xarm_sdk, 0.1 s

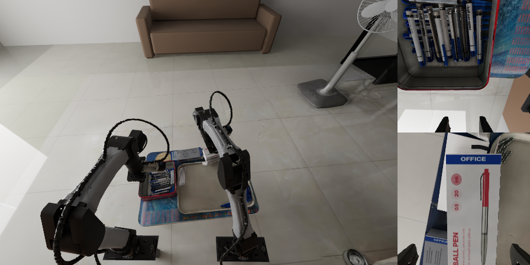R 434 -123 146, 15 -28 -95, -94 -34 -4, 89. L 242 203 162, -1 0 -100, -99 -17 1, 30. Camera -53 -47 824, 64 0 -76, 1 -100 1
right.set_servo_cartesian([433.6, -123.2, 146.4, -177.3, -18.3, -71.2])
right.set_gripper_position(811)
left.set_servo_cartesian([241.6, 202.8, 162.1, 179.2, 0.2, -80.1])
left.set_gripper_position(273)

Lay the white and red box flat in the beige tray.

right.set_servo_cartesian([430.7, -126.9, 143.9, -178.9, -19.4, -70.8])
right.set_gripper_position(803)
left.set_servo_cartesian([241.6, 202.9, 162.1, 179.3, 0.2, -80.1])
left.set_gripper_position(277)
